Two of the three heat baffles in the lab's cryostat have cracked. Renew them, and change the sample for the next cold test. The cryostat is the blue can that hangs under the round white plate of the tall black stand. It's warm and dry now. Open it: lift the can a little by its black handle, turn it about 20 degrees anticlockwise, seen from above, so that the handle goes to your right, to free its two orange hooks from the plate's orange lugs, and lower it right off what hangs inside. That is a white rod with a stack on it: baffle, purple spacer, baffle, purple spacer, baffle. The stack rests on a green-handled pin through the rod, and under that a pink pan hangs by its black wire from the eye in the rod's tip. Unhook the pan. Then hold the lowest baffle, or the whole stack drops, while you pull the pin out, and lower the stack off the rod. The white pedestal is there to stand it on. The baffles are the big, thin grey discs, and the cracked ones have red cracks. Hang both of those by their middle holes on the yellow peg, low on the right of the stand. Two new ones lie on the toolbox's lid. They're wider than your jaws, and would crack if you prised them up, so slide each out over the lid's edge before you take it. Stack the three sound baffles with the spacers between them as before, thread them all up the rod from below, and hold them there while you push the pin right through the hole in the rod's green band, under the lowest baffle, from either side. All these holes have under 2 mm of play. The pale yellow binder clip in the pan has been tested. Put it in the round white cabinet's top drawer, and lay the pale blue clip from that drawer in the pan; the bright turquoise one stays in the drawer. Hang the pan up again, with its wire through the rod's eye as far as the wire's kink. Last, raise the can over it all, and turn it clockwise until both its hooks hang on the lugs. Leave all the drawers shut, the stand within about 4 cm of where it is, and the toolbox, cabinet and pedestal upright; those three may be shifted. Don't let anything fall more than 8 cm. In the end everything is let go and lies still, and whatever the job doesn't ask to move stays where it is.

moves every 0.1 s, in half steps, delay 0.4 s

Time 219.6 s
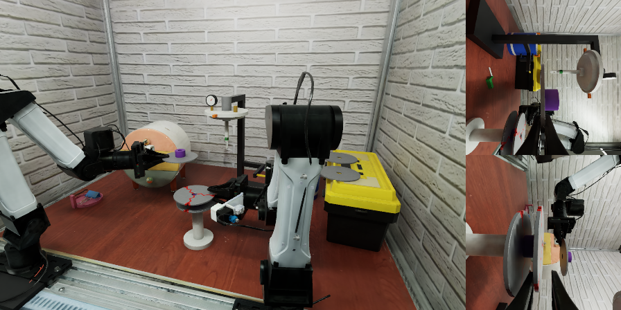C519 R486578401406504535496400502019 L452564432598502520501400502004

hold
R500502500500500500481
R500502500500500500481
R500502500500500500495
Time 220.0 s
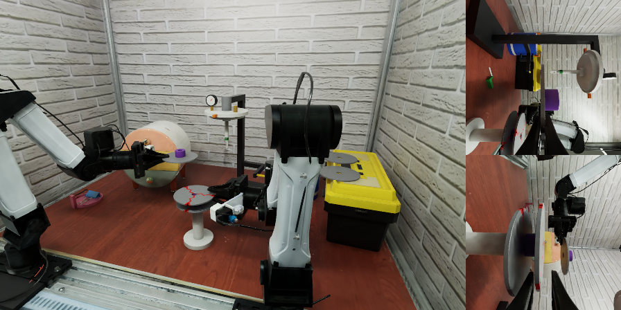C519 R486579402407504536496400502019 L452564432598502520501400502004

hold
hold
hold
R500494498494500500497
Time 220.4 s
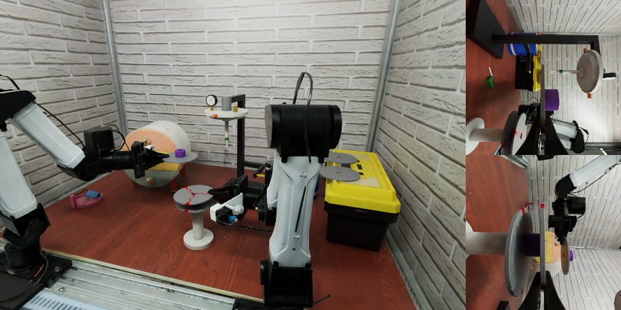C519 R486579402407504536496400502003 L452564432598502520501400502004

R499488496490500501497
R505480503486508502497
R509472510484514504497
R519476518477526506497
R526482520469534508497
R531488517468538510497
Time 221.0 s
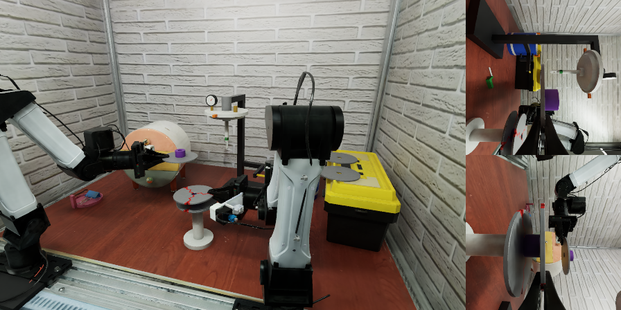C519 R486578402407505536496400505004 L452564432598502520501400502004

R532496511466540513497
R531504509466536513497
R530504511470534512497
R530500513470536514497
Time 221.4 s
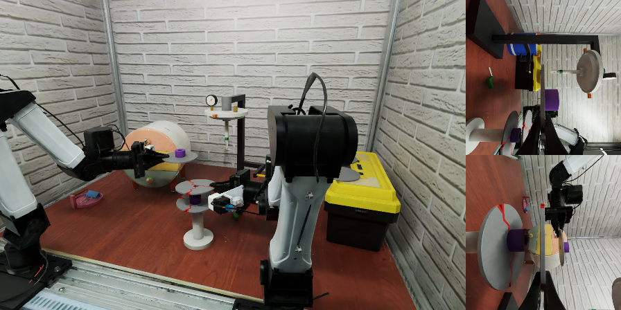C519 R488574403411506545500401512004 L452564432598502520501400502004

R532502511470538514497
R531502509471536516497
R529504509473534515497
R529508509473534515497
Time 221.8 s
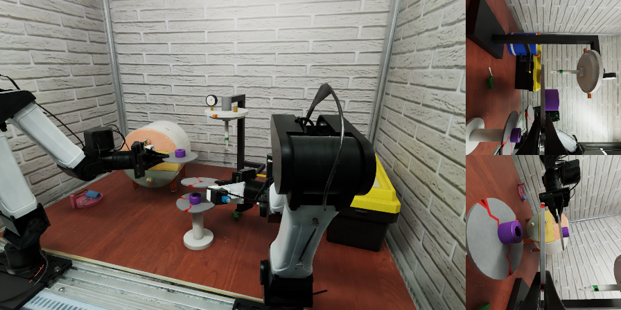C519 R492573404419508558508403524004 L452564432598502520501400502004

R531508507471536518497
R531504507475534517497
R531504507478534518497
R531508507478534518497
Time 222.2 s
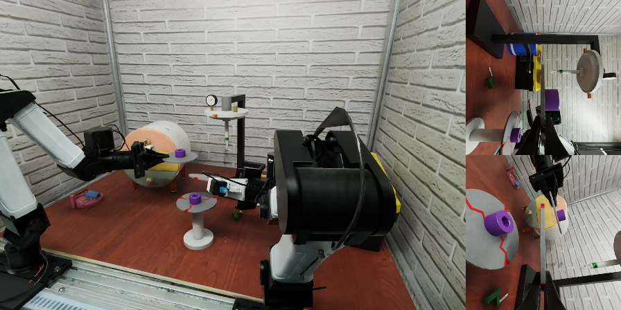C519 R496572405430510570519407532004 L452564432598502520501400502004

R532508504476538521497
R532504504480536520497
R532502504482534519497
R536504505483536521497
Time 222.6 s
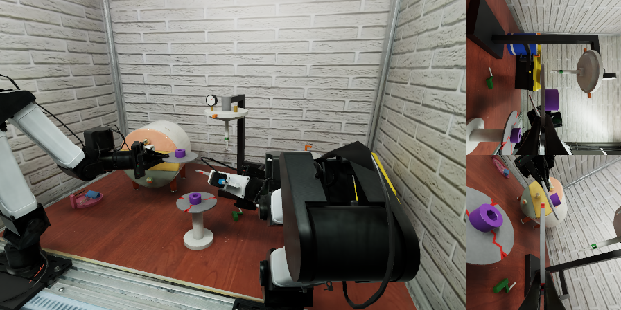C519 R500572406440512579531413537004 L452564432598502520501400502004

R536504503483538523497
R533500502487536522497
R533498502489534521497
R537500501489536523497
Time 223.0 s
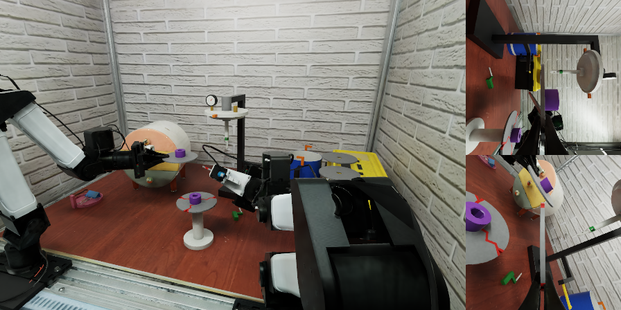C519 R503572406452515586545419539004 L452564432598502520501400502004

R537500501490538525497
R535496499492538525497
R535496499494536524497
R539494498494538526497
